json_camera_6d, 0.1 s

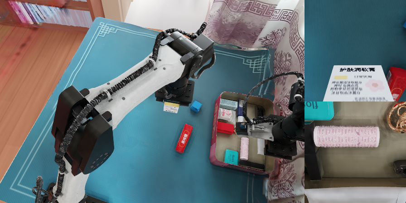R 345 122 608, 6 42 90, 21 -89 40, 67. L 62 -2 632, 1 40 92, 98 18 -9, 45. Camera 699, 0 -42 -91
{"right": {"position": [0.345, 0.122, 0.608], "rotation": [-0.976, -0.164, 0.146, 0.210, -0.890, 0.404], "gripper": 0.067}, "left": {"position": [0.062, -0.002, 0.632], "rotation": [0.195, -0.900, 0.389, 0.981, 0.176, -0.086], "gripper": 0.045}}

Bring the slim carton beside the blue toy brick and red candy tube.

{"right": {"position": [0.345, 0.122, 0.608], "rotation": [-0.976, -0.164, 0.146, 0.210, -0.890, 0.404], "gripper": 0.064}, "left": {"position": [0.070, 0.008, 0.651], "rotation": [0.195, -0.890, 0.412, 0.981, 0.175, -0.086], "gripper": 0.044}}
